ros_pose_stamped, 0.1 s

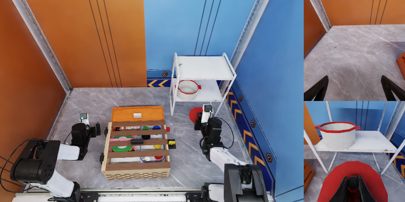R 381 -316 175, 97 -1 -24, -1 -100 2, 20. L 383 320 82, 90 16 -41, 13 -99 -9, 97. Camera -140 -52 891, 65 0 -76, -1 -100 -1
right_pose: {position: {x: 0.3808, y: -0.3156, z: 0.1753}, orientation: {x: 0.789, y: 0.003, z: 0.615, w: 0.009}}
right_gripper: {position: 0.0200}
left_pose: {position: {x: 0.3830, y: 0.3203, z: 0.0817}, orientation: {x: -0.839, y: -0.030, z: -0.538, w: 0.075}}
left_gripper: {position: 0.0970}

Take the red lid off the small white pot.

right_pose: {position: {x: 0.3829, y: -0.2910, z: 0.1586}, orientation: {x: 0.773, y: 0.011, z: 0.635, w: -0.004}}
right_gripper: {position: 0.0129}
left_pose: {position: {x: 0.3831, y: 0.3203, z: 0.0818}, orientation: {x: -0.839, y: -0.030, z: -0.538, w: 0.075}}
